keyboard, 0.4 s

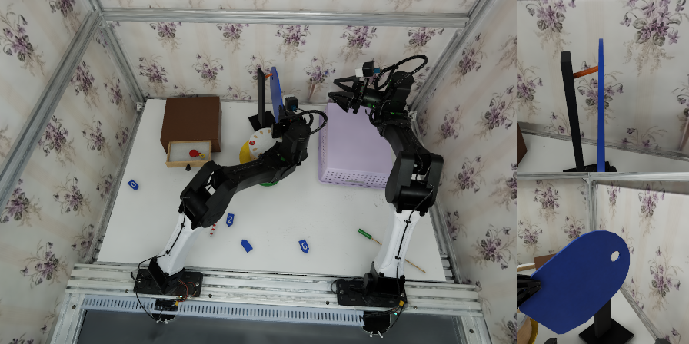R 235 670 692, -92 0 39, 39 2 92, 56. L 70 713 647, -19 1 98, 98 3 19, 4. Camera 950, -1 86 50, 100 1 0

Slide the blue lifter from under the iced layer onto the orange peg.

L> a1 r1 w1 x4
